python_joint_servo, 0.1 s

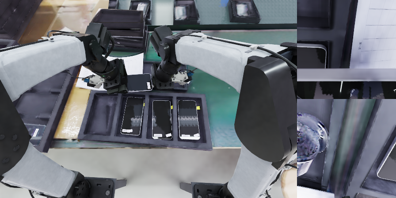R joints 27 116 88 -49 -10 108, 373 -4 72, 12 25 -96, -97 -17 -17, 0. L joints -8 102 73 -46 19 -107, 371 122 93, 20 -35 -91, 98 15 16, 76. Camera 50 2 551, 48 4 -88, 4 -100 -3
right.servo_j([0.478, 2.017, 1.540, -0.861, -0.171, 1.878])
right.gripper.move(0.000)
left.servo_j([-0.137, 1.788, 1.281, -0.796, 0.328, -1.872])
left.gripper.move(0.076)

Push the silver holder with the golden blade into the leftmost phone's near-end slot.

right.servo_j([0.474, 2.017, 1.539, -0.860, -0.152, 1.878])
left.servo_j([-0.137, 1.788, 1.281, -0.796, 0.329, -1.875])
left.gripper.move(0.060)
